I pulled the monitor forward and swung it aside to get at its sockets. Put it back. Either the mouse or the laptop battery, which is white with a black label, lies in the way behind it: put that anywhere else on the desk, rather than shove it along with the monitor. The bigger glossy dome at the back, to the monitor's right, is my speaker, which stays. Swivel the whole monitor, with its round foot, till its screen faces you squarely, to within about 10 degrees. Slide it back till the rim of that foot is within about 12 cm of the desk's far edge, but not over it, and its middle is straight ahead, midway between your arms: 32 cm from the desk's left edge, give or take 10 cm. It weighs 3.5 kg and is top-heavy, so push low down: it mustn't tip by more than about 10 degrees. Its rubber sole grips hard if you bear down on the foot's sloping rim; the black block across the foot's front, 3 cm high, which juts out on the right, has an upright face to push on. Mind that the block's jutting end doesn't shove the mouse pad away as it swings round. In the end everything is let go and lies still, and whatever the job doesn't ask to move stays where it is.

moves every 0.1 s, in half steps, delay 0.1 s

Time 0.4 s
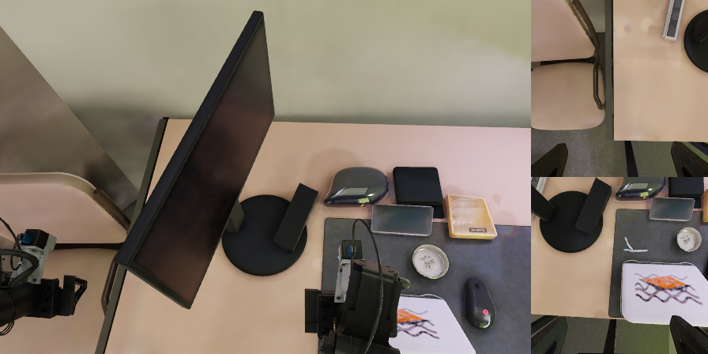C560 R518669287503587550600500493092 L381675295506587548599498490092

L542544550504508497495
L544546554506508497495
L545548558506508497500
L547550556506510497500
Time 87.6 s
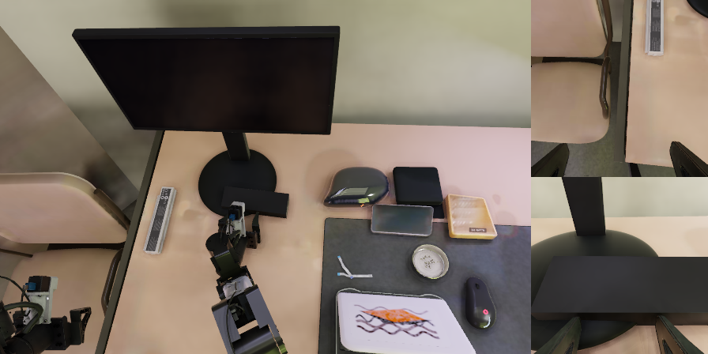C560 R462739360521525594598500478067 L369703285503579561600498498090

R569414621523494505500
R560424602521492503500
R572418607521496505500
R562422602521494503500
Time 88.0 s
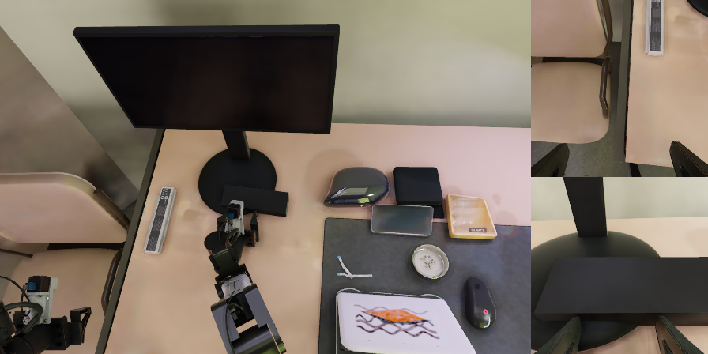C560 R462738364520525595598501479067 L369703285503579561600498498090

R562430594521498505500
R570430593521500505500
R570426589521502507500
R545452572515496504500
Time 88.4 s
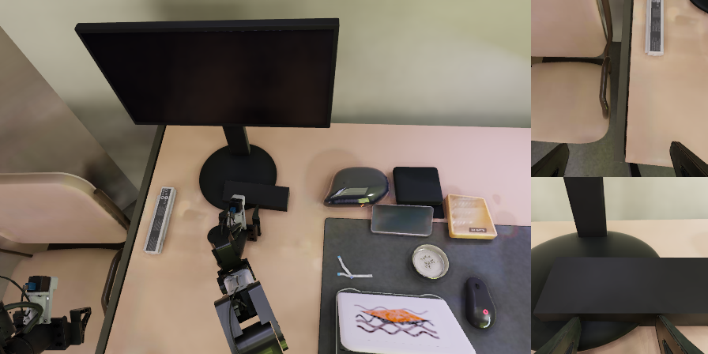C560 R462739365520525595598500479067 L369703285503579561600498498090

R551458585512494500500
R532474566508490499500
R538490553504492499500
R522500541502490498500
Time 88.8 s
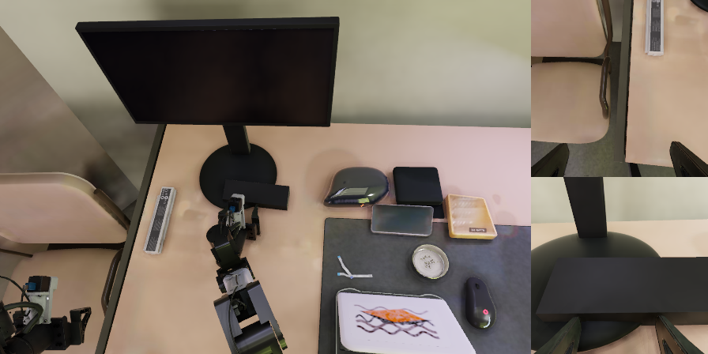C560 R462738367520524595598501479067 L369703285503579561600498498090

R527506545499490496500
R515512534497488496500
R514514528495490497500
R512514527495488497500
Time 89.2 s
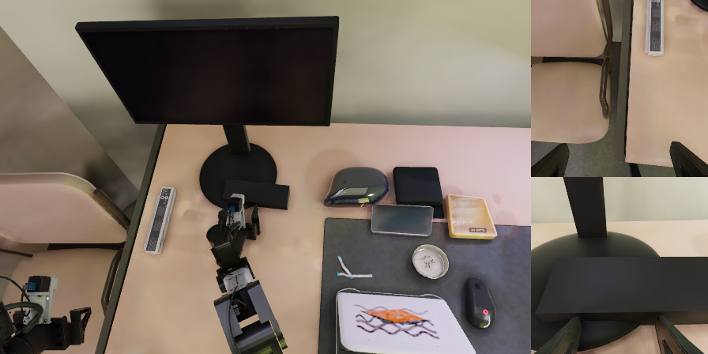C560 R462738367520524595598501480067 L369703285503579561600498498090

R509516523493488495500
R507516521491488495500
R505516519491488495500
R505510519493488495500
R505510519493488495500
R505506519493488495500
R505502519493488497500
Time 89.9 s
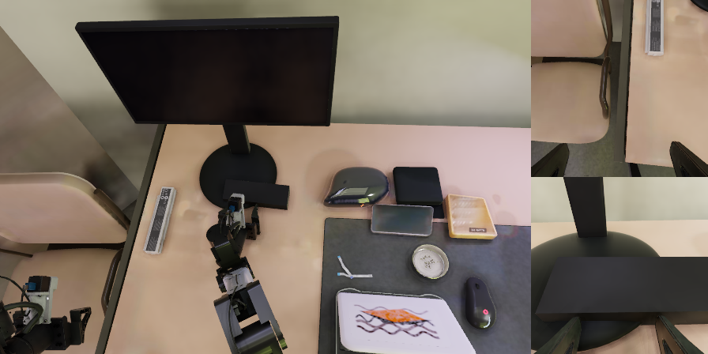C560 R462738367520525595598500480067 L369703285503579561600498498090

R505500519493488497500
R500500500500500500500
hold
R502504498
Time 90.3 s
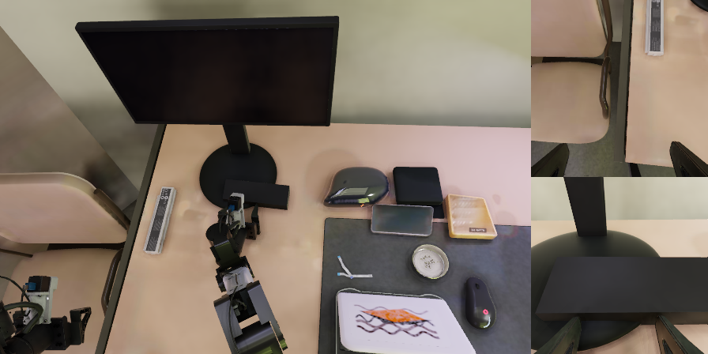C560 R462738367520526595598499480067 L369703285503579561600498498090

hold
R500504498
R500504498
R500504498
R500504498
R500504498
R500504498
R500504498
hold
R502500500502494500500
R505494503506490501500
R514486510509490503500
R525486517506494501500
R534480523507498503500
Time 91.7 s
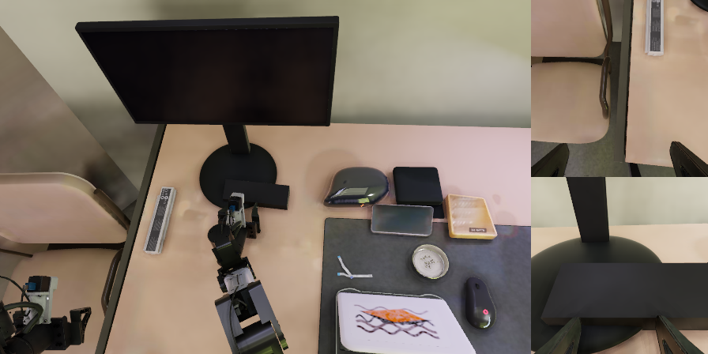C560 R462737368518522596598501482067 L369703285503579561600498498090

R545470532511500504500
R553462545513500504500
R559456558513502504500
R560456566513502504500
R561456574513502504500
R571450581515502506500
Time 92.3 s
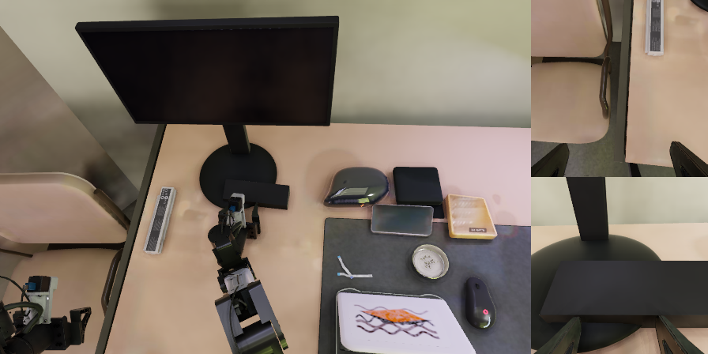C560 R462737368518523596598501481067 L369703285503579561600498498090

R560450574515500506500
R560460576513500504500
R536486553507496503500
R500500500500500500500
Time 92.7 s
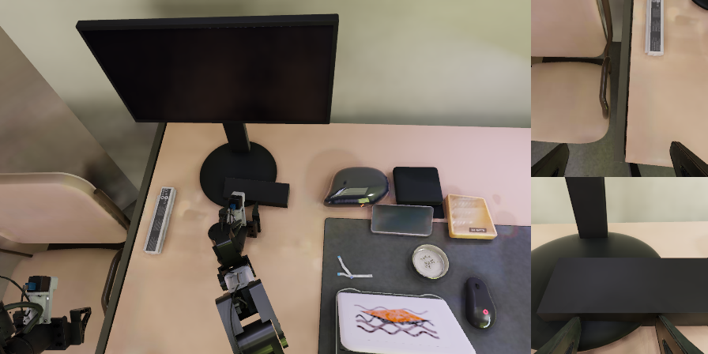C560 R462738369518524595598500481067 L369703285503579561600498498090

R500500500
R504500499
hold
R501494480
R500488460
R501474437498498500500
R501458423494496499500
